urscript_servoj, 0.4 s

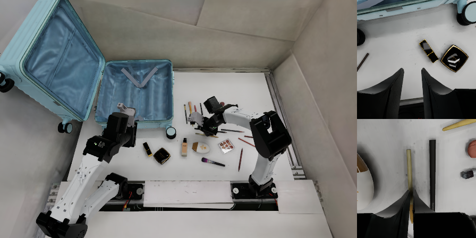R joints 28 106 63 -32 -19 -47, 293 -111 19, 5 40 -91, 98 -20 -3, 6. L joints -21 45 49 -53 -7 -8, 198 249 188, 65 -11 -75, -17 -98 0, 28. Camera -168 40 965, 51 0 -86, -1 -100 0
servoj([0.4969, 1.8505, 1.0998, -0.5605, -0.3342, -0.8134]) # right
rq_move(239) # right
servoj([-0.3706, 0.7808, 0.8582, -0.9293, -0.1234, -0.1454]) # left
rq_move(181) # left

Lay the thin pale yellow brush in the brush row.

servoj([0.4947, 1.7359, 1.2765, -0.7568, -0.2390, -0.5372]) # right
rq_move(255) # right
rq_move(179) # left
